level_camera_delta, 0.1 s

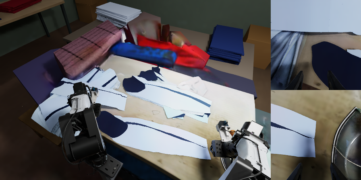R 373 695 295, -1 94 35, 100 4 -8, 50. L -222 703 512, 7 91 42, 99 -1 -14, 45. Camera 775, 0 72 70, 100 0 0

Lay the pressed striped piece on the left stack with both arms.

R501497516507504495494 L500500500500500500499
